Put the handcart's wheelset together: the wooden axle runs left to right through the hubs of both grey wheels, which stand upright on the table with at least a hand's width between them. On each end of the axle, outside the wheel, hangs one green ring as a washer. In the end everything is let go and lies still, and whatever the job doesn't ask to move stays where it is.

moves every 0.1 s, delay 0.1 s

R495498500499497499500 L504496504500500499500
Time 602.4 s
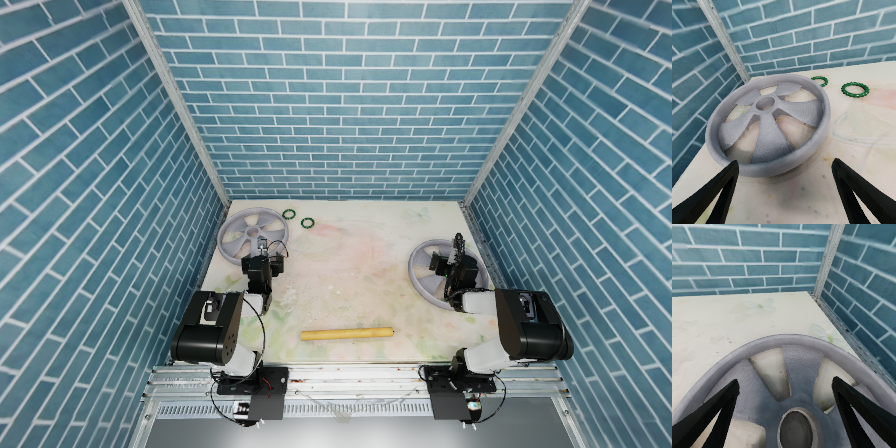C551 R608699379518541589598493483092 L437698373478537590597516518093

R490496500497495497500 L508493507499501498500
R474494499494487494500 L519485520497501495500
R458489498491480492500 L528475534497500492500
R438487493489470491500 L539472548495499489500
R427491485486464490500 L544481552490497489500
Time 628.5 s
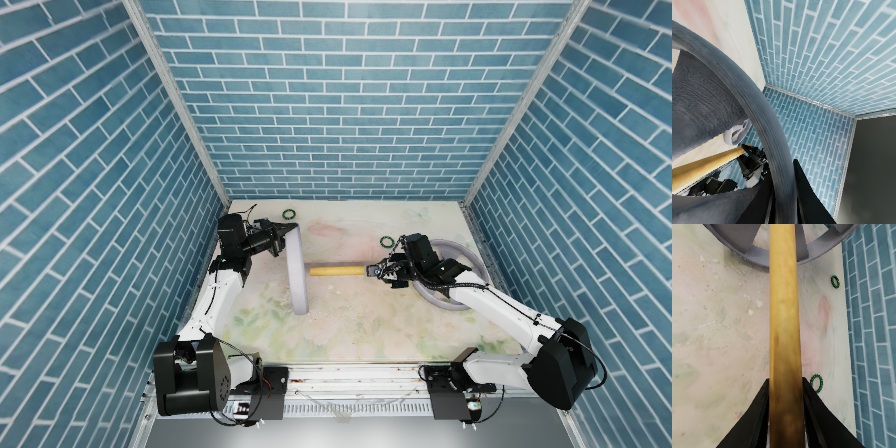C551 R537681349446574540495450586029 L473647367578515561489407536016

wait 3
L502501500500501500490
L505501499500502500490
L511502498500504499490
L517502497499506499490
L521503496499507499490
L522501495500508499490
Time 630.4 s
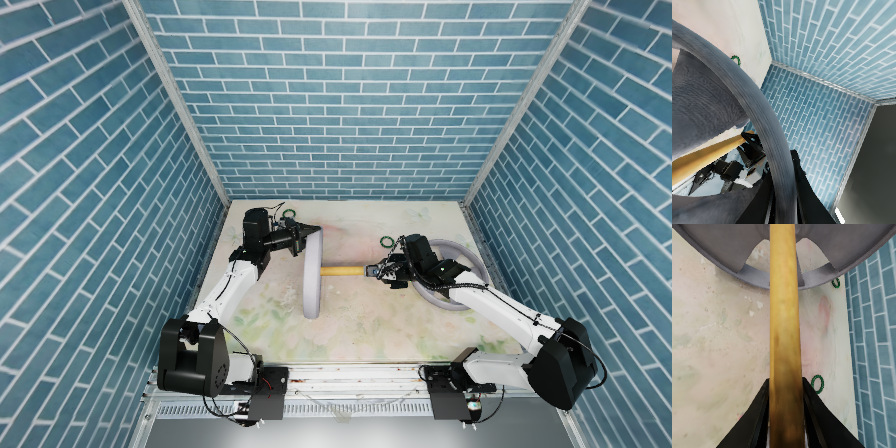C551 R536681348446574540496451587029 L492649365588517544497409541016

R482497504501500498490 L510498500500502498490
R482495505501500497490 L505497502500500497490
R484494506502500497490 L500498504499498497490
R486495506501500496490 L498499505499497496490
R489498505501501496490 L497502504499496497490
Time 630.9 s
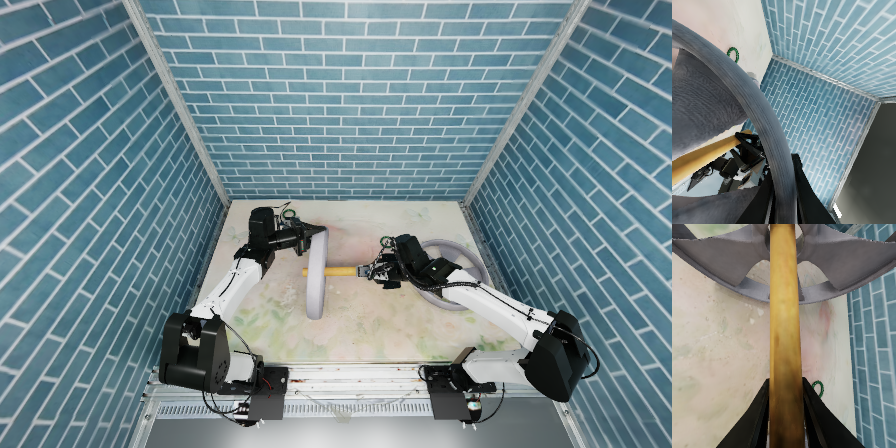C551 R531681348447575540495450587029 L495648365590516541497409542016

R490498504500501496490 L496504504498496497490
R492500503500501496490 L497506503498497497490
R493500503500500496490 L497507501498497498490
R495501503 L497508501498498498490
R496501503 L497508501
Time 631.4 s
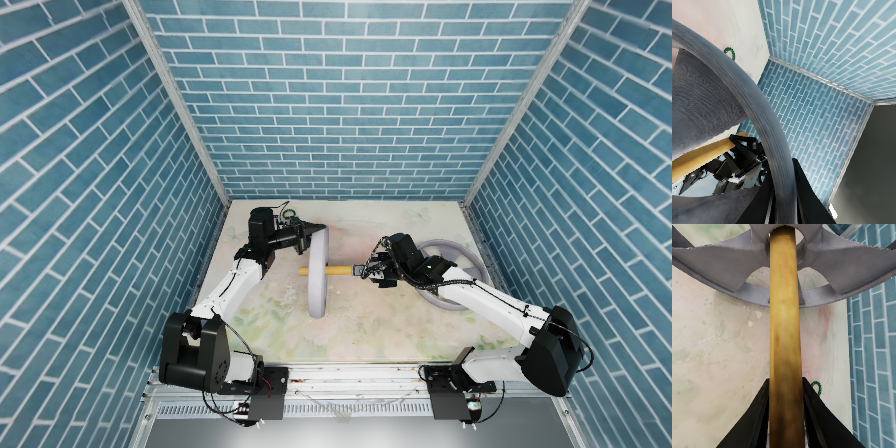C551 R529680348449576540495450587029 L495648366589514543494410543016

R496501503 L498507500
R496500503 L498508500
R497500503 L498507500
R498498503 L498504501
R500498503 L498501501
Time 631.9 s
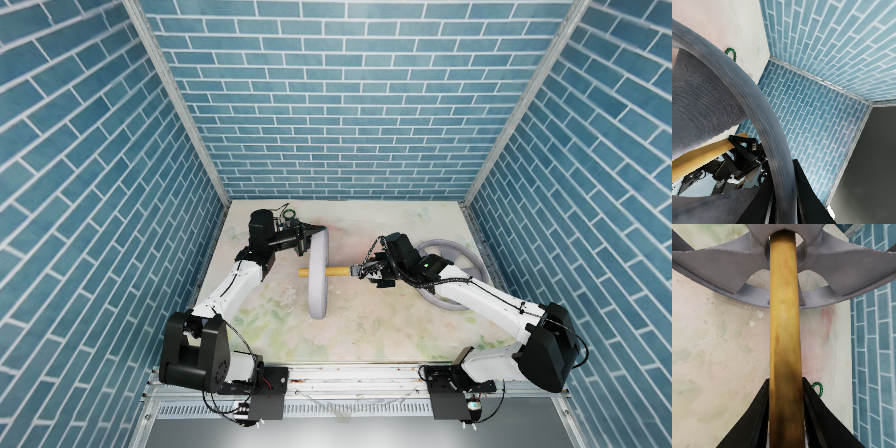C551 R528681348450577539493451587029 L494649366589514544492410543016

R500498502
R500498502
R499499501 L500502499
L500502499
L500502499
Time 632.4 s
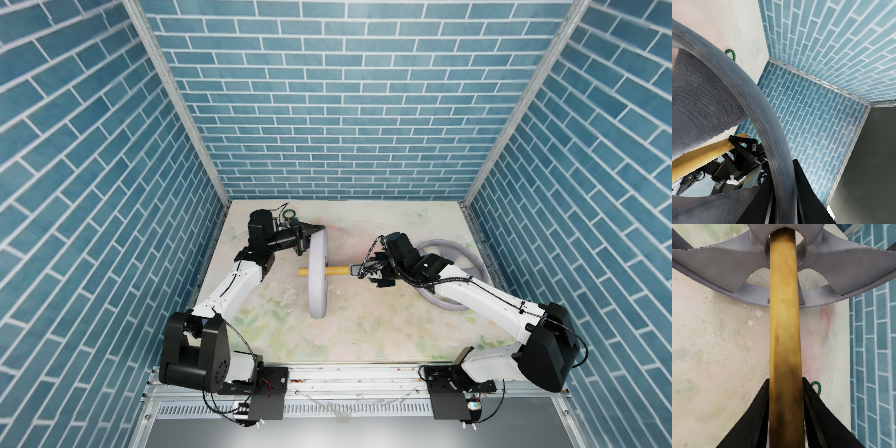C551 R528680348451577540493451587029 L494649367589513544492410543016

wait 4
L500502500
R499500501 L500502500
R499502501 L500504500
R499504501500500501490 L500505500500499500490
R499506501 L499506500
R499508501 L499505501
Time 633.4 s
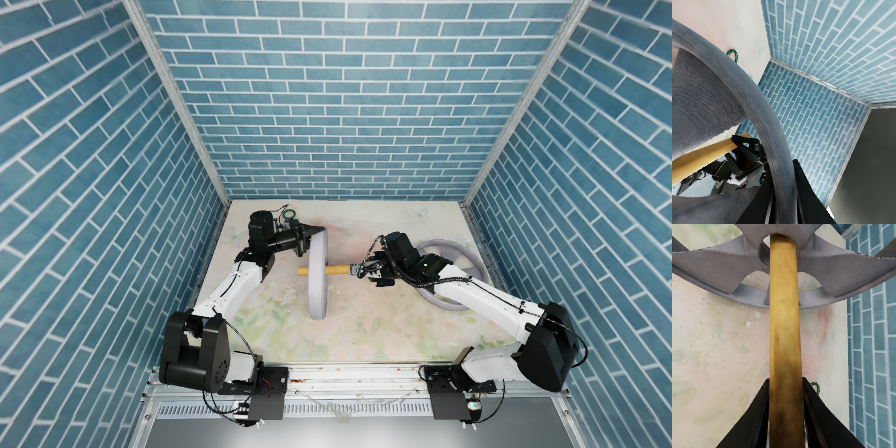C551 R527680349450577541493450586029 L494650366589514544492411544016

R499509500 L499503501
R499510500 L500503501
R500510500 L500503501
R500510500 L501503501
R500510499 L501502501
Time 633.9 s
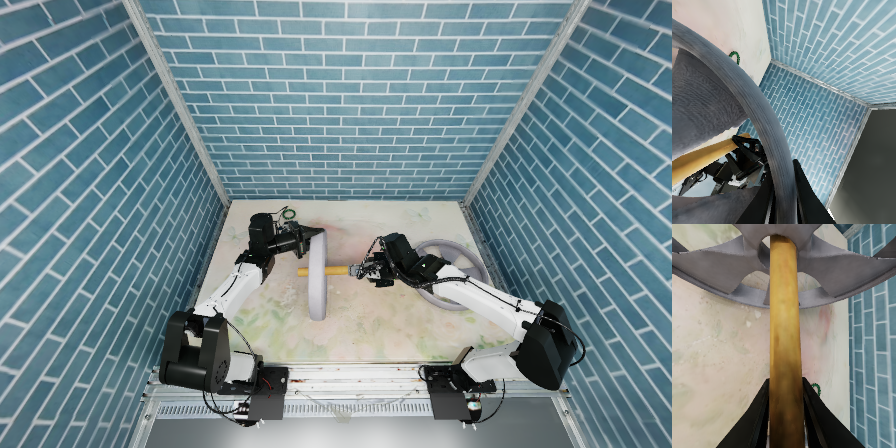C551 R527682349450577541493450586029 L493652366588514545492411544016

R501510499 L501502501
R501509499 L501502501
R502509499 L502502501
R502509499 L502502501
R502509498 L501502501
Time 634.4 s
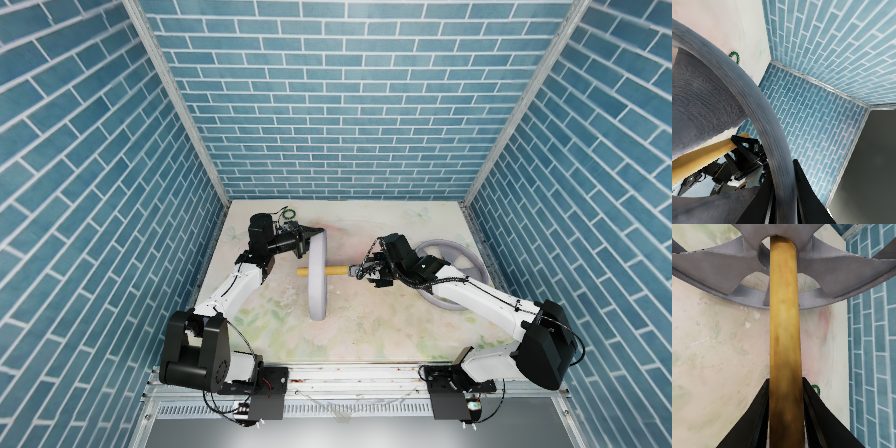C551 R526682350449576541493449586029 L493652366588514546491411544016

R502508498 L501501501
R503507498 L501501500
R503505498
R503504499
R503504499 L500501500501499501530
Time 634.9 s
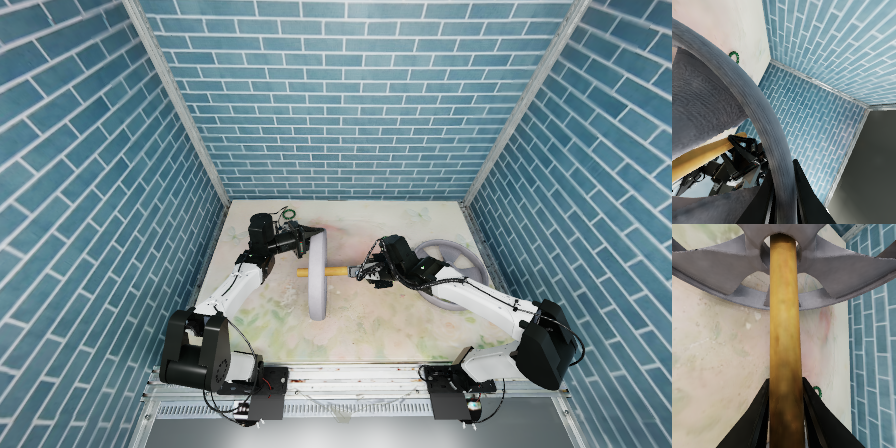C551 R526683349449575541493449586029 L493652367588513546490411544016

R503504499 L500501500501499501530
R502503499 L500502500500499501524
R502502499 L500506499497499501500
R501501499 L499507499496499500500
R501501499 L500507499496499500500
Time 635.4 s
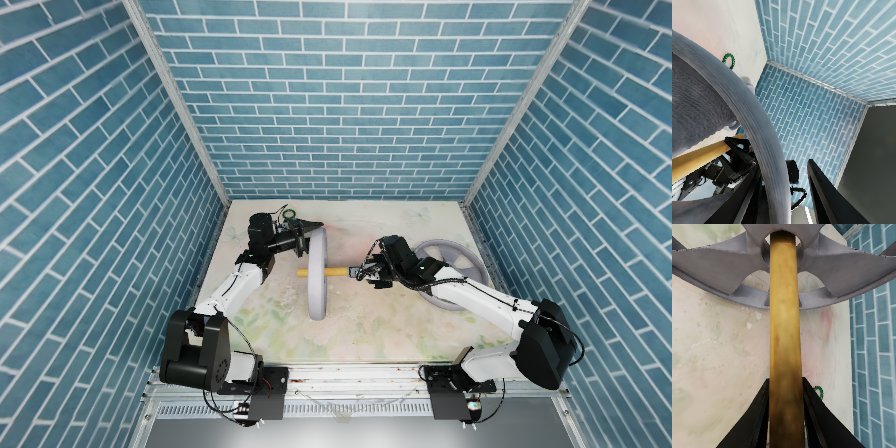C551 R526684349449576541494450586029 L493651367588512546491409541044

L500505499496500500500
L500503499497500500500
L497502499497499500500
L494501500
L486500501499496500500
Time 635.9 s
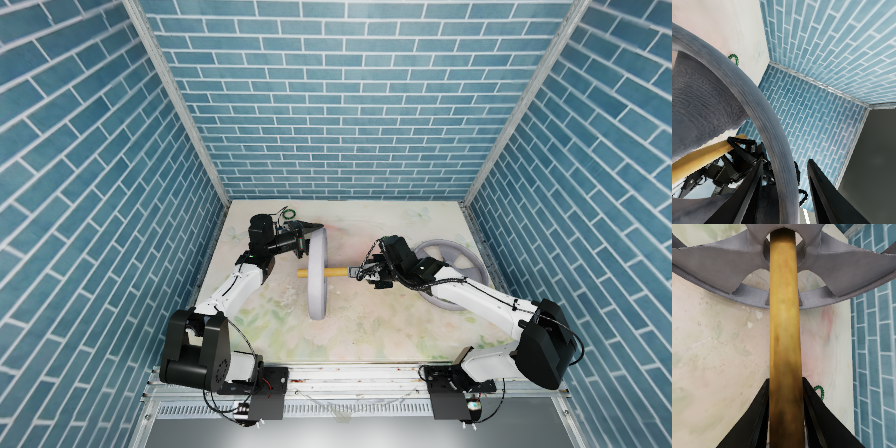C551 R526684349449576540494450586029 L493653367588513546491410543044

L479499502500494500500
L467498504503490501500
L460496506505488503500
L454497516511486509500
L451500526516484515500
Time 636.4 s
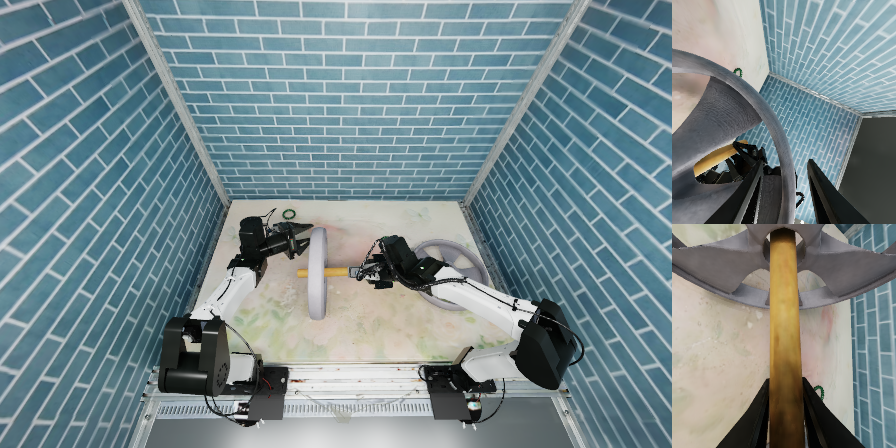C551 R526684349449576540494450586029 L484654369582514555488410541044

L449507542518483525500
L448510555520483533500
L449518567518484540510
L450525570516486545510
L454535569511489549513
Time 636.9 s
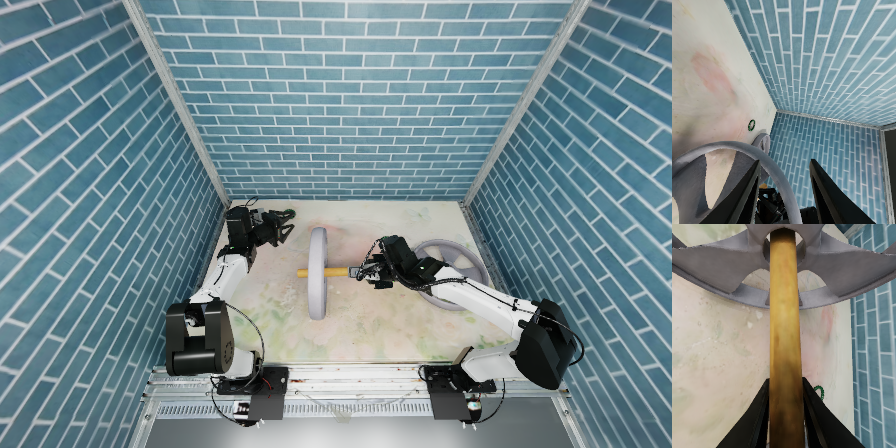C551 R526684349449576540494450586029 L466658386563525573512403524051

L455541567508491551509
L459547562504495553512
L463551557501499554508
L470555551498504554510
L475556546497507553507
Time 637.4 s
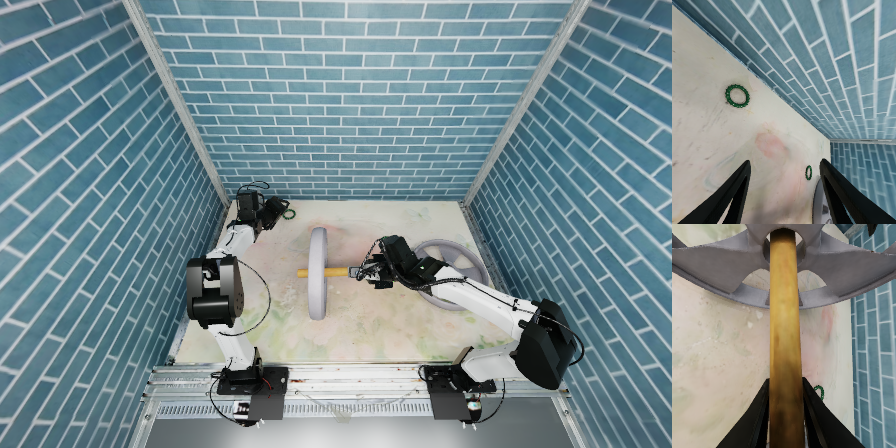C551 R526684349449576540494450586029 L452676412534551579563425521070

L480558540495511552509
L484558536494514551506
L489552530494517546507
L493545524495518541500
L495532516496515532500
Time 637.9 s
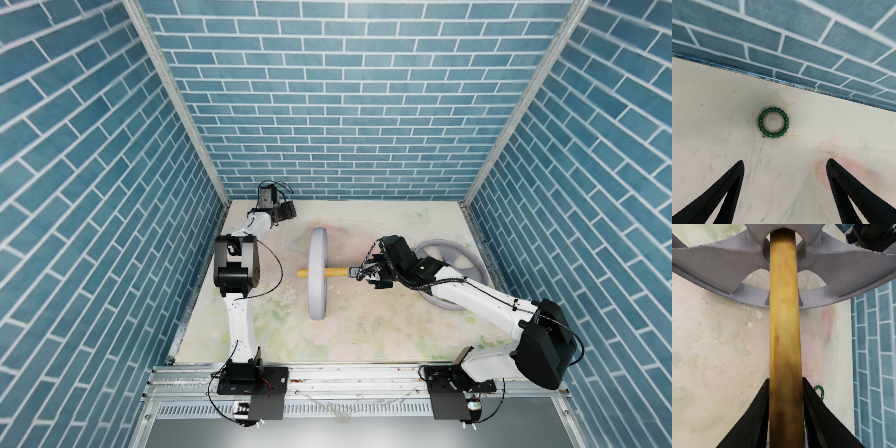C551 R526684349449576540493450586029 L450699427512569571596473510083

L496521512498512524500
L495509508499508515500
L495503507500504509500
L494500506501502505500
L495501505501500503500
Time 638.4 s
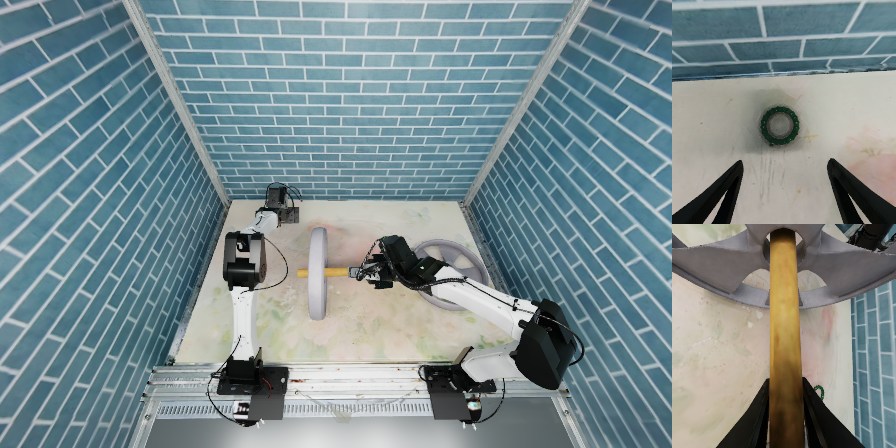C551 R526684349449576540493450586029 L450706429505573568600496497084

L496503504
L496503504
L497502504
L497501504
L498499503
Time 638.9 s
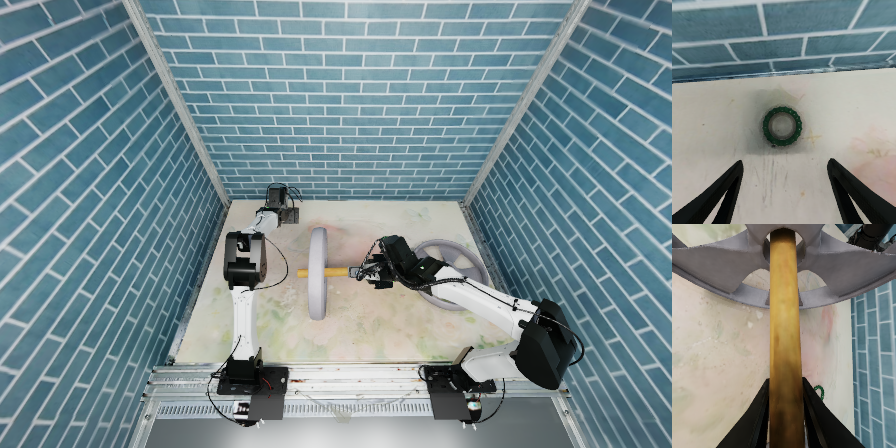C551 R526684349449576540493450586029 L449707430504574567600498497084

L499497502
L500497502
L500498502
L500498501
hold
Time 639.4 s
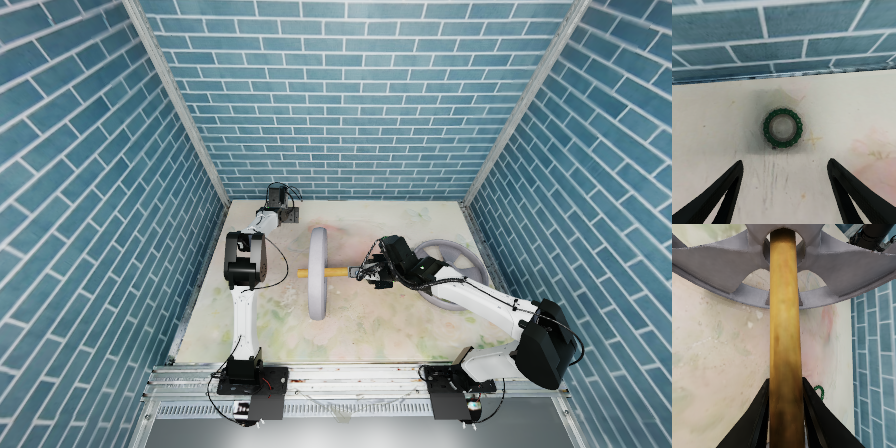C551 R526684349449576540493450586029 L449707430503573568600498497084

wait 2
L500503502
L499506505
L499514512
L498520518
L498524520
L498525519
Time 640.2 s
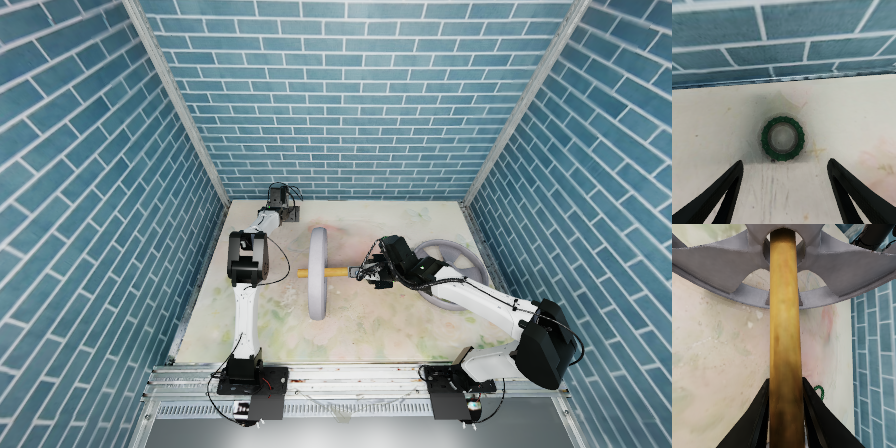C551 R526684349449576540493450586029 L449711435503573569600498497084

L498519515
L498514511
L498509505
L498507502
L498506498
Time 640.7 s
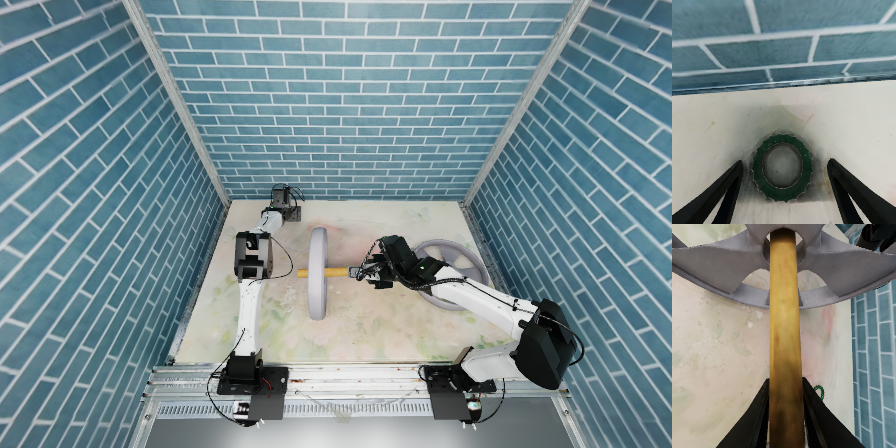C551 R526684349449576540493450586029 L449717441503572570600498497084

L497506497497501500500
L498507496497501500500
L498506496497501500500
L498506496497500500500
L497506497
